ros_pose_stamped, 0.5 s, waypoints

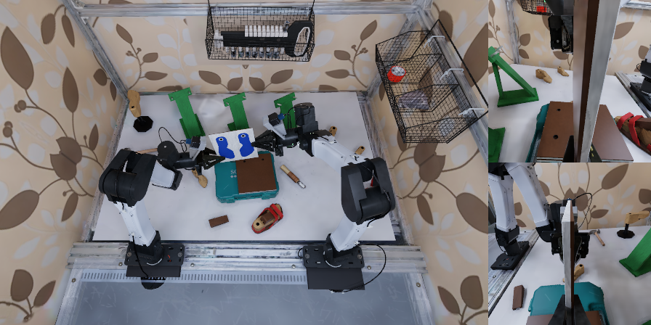R 329 -38 228, -10 98 -15, 99 8 -10, 6. L 312 77 163, 9 -100 1, -99 -9 11, 9. Camera -122 -27 947, 47 3 -88, 1 -100 -2
right_pose: {position: {x: 0.3291, y: -0.0385, z: 0.2285}, orientation: {x: -0.536, y: -0.535, z: -0.414, w: 0.506}}
right_gripper: {position: 0.0060}
left_pose: {position: {x: 0.3120, y: 0.0768, z: 0.1635}, orientation: {x: 0.545, y: -0.445, z: 0.499, w: 0.505}}
left_gripper: {position: 0.0092}

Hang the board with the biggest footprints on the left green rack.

right_pose: {position: {x: 0.3288, y: -0.0385, z: 0.2288}, orientation: {x: -0.538, y: -0.532, z: -0.415, w: 0.505}}
right_gripper: {position: 0.0254}
left_pose: {position: {x: 0.3119, y: 0.0769, z: 0.1639}, orientation: {x: 0.544, y: -0.446, z: 0.500, w: 0.505}}
left_gripper: {position: 0.0000}
